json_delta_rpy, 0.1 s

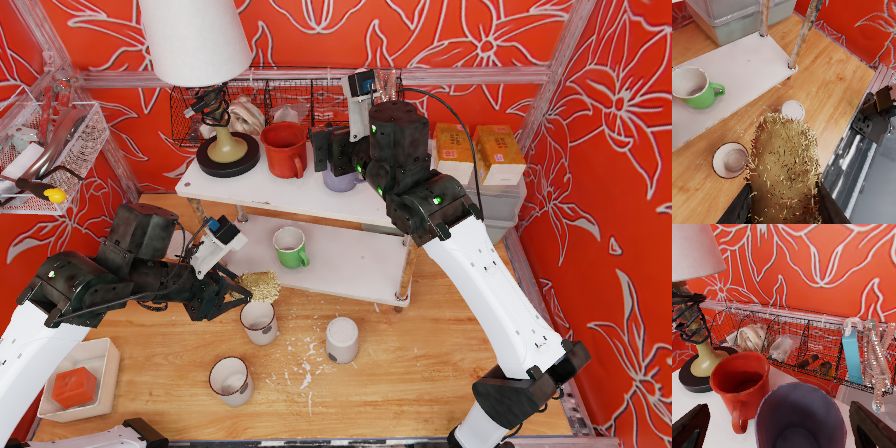R 406 -63 500, 90 41 -14, 41 -91 -5, 94. L 204 106 329, 31 -66 -68, -79 -58 21, 40. Camera -126 -55 882, 64 0 -76, -1 -100 -1

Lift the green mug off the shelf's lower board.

{"right": {"position": {"x": -10.3, "y": -1.2, "z": -5.4}, "rotation": {"roll": 1.0, "pitch": 0.4, "yaw": -1.4}}, "left": {"grip": 0.32}}
